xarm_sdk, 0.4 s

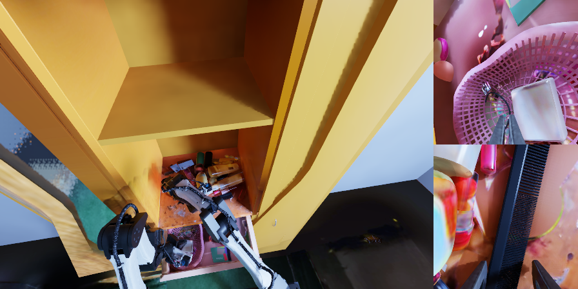R 397 28 15, 13 -39 -91, -91 -41 4, 45. L 254 116 -69, 41 -63 -66, -62 33 -71, 5. Camera -51 -45 892, 70 -4 -71, -10 -99 -3
right.set_servo_cartesian([397.1, 28.2, 15.4, 177.2, -24.3, -64.4])
right.set_gripper_position(409)
left.set_servo_cartesian([253.7, 116.2, -69.1, -132.8, -14.8, -133.8])
left.set_gripper_position(44)

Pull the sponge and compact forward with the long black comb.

right.set_servo_cartesian([377.7, 29.4, 18.9, 176.5, -28.5, -64.9])
right.set_gripper_position(400)
left.set_servo_cartesian([253.7, 116.1, -69.1, -132.8, -14.8, -133.8])
left.set_gripper_position(42)
